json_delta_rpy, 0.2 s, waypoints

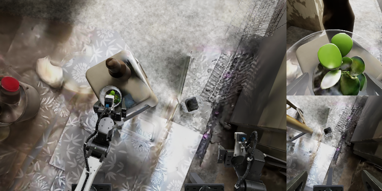R 276 -347 149, 45 -1 -89, -1 -100 0, 94. L 480 160 87, 87 -11 -49, -12 -99 0, 94. Camera 433 17 1220, 6 1 -100, 0 -100 -1

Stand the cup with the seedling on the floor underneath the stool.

{"left": {"position": {"x": 8.7, "y": 0.9, "z": 21.8}, "rotation": {"roll": 0.4, "pitch": -1.1, "yaw": -1.5}}}
